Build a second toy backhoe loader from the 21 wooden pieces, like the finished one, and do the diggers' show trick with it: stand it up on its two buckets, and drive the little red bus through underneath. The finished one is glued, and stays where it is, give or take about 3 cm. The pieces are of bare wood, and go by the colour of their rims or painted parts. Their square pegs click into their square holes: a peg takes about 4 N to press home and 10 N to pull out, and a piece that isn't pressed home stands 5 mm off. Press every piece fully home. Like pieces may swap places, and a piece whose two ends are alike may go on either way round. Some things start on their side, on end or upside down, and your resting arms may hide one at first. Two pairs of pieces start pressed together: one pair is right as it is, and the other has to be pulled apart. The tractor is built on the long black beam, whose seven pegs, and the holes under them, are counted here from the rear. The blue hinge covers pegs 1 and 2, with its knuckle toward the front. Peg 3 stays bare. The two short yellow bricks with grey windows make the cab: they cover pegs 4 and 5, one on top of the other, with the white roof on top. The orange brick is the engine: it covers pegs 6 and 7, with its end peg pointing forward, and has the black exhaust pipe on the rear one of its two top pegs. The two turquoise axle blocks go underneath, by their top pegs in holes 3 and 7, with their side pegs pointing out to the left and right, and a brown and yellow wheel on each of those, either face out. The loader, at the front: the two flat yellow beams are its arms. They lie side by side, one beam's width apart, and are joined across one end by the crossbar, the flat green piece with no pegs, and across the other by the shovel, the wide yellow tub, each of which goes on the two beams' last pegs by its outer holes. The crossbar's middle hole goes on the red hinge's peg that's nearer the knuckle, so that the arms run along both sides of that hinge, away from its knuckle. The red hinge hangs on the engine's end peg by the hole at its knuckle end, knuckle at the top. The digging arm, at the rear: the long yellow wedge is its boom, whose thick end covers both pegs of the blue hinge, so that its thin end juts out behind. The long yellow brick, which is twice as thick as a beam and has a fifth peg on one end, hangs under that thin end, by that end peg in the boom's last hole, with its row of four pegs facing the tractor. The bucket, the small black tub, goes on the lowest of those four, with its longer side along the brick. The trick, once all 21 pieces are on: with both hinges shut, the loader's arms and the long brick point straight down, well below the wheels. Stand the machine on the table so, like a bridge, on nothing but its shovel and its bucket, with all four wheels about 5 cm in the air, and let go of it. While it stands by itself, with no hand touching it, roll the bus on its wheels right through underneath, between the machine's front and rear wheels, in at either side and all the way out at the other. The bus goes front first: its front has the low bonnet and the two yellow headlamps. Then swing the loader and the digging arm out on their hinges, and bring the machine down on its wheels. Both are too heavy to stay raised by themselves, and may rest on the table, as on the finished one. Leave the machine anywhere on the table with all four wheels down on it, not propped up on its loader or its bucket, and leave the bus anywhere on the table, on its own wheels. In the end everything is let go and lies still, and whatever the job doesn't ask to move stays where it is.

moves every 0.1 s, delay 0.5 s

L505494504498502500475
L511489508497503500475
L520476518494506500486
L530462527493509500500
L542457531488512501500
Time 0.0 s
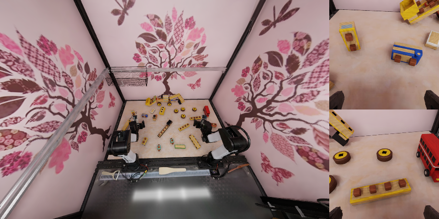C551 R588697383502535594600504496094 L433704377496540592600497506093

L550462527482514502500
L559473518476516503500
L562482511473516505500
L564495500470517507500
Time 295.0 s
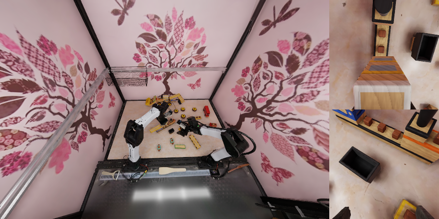C551 R531706356440575528545502589074 L497690364519598510557497418031

R497495508505502501500 L506514508
R497495508505502501500 L504511505
R497495508505502501500 L504509504
R497495508505502501500 L504506503
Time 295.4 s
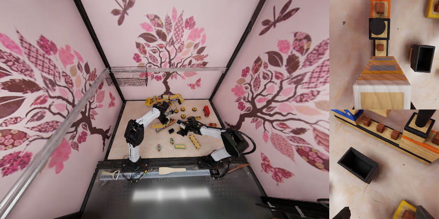C551 R531706356441575528545502589075 L501692367526596513553497416031

R497496507504501501500 L504503503
R498497505503501501500 L504499503
R499498503 L504498503
R499499502 L504497504
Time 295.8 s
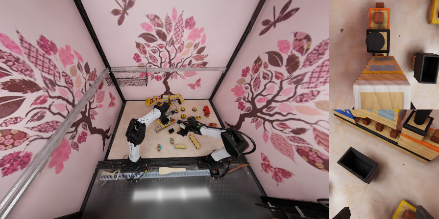C551 R531706357441575529545501589075 L502696368527596513553497415031

L504497504
L505497503501502498490
L505497503501502498490
L505497503501502498490
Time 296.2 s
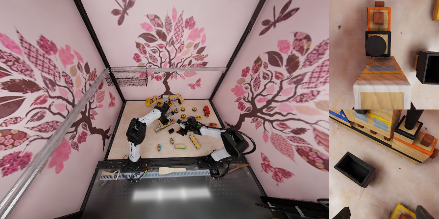C551 R530705358440574532546499589075 L502697368525596512553497415031

L505496504501501498490
L505496504502501497490
L505495504502501497490
L505495504502501497490
L506495503502501497490
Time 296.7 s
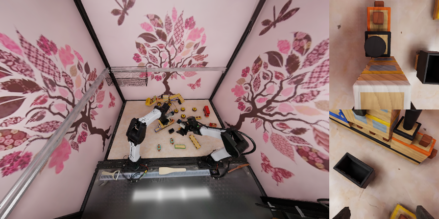C551 R530705358440573532546499589075 L501698368525596512553497415031

L506495503502501497490
L506495503502501497490
L505495504502501497490
L505495504502501497490
L505494504502501497490
L506495503502501497490
L506495503502501497490
L505495504502501497490
L505495504502501497490
L505495504502501497490
L506495503502501497490
L506495503502501497490
L506495503502501497490
L505495504502501497490
L505495504502501497490
L501498507502501497490
L497501510502500498490
L500500510502501497490
L504499508
L505499506
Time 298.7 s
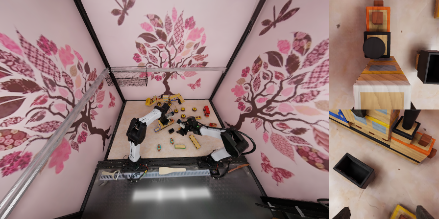C551 R530705358440573532546499589075 L501698368524596512552497415031

L506498505
L504496505
L503496506
L502497505
